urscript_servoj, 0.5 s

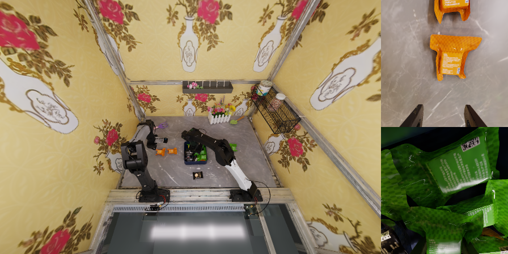R joints 48 143 127 -85 5 65, 303 6 31, -6 -20 -98, -28 -94 21, 31. L joints 7 105 82 -68 0 95, 333 350 92, -1 1 -100, -100 -5 1, 49. Camera -130 55 882, 64 1 -77, 0 -100 -1
servoj([0.8313, 2.4929, 2.2146, -1.4887, 0.0857, 1.1350]) # right
rq_move(170) # right
servoj([0.1224, 1.8348, 1.4399, -1.1842, -0.0075, 1.6542]) # left
rq_move(122) # left

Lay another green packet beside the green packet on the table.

servoj([0.8308, 2.3667, 2.1768, -1.4852, 0.0867, 1.1300]) # right
rq_move(175) # right
